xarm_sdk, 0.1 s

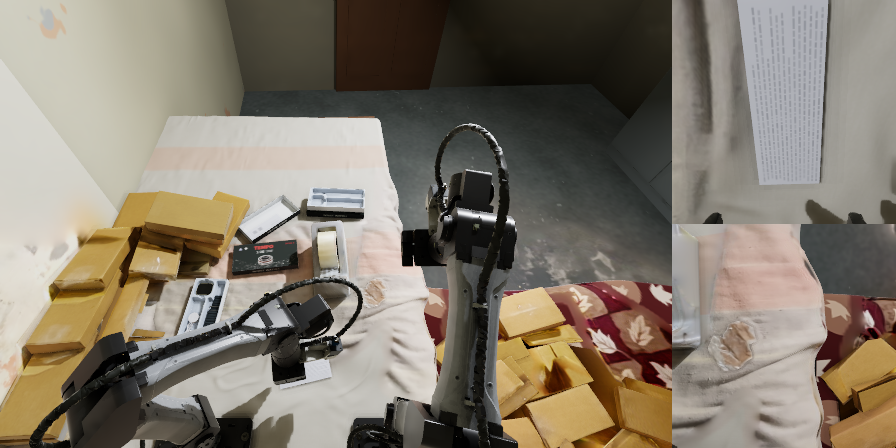R 276 -256 310, 49 -1 -87, 0 -100 2, 93. L 127 29 73, 0 -1 -100, -98 -19 0, 55. Camera -94 -64 849, 63 -1 -78, 0 -100 1
right.set_servo_cartesian([276.3, -256.5, 309.7, 178.8, -29.5, 0.9])
right.set_gripper_position(850)
left.set_servo_cartesian([127.5, 28.7, 73.0, 179.8, -0.3, -79.0])
left.set_gripper_position(503)

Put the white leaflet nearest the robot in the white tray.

right.set_servo_cartesian([276.2, -256.4, 309.7, 178.8, -29.5, 0.9])
left.set_servo_cartesian([126.1, 31.2, 74.0, 180.0, 0.2, -78.1])
left.set_gripper_position(513)
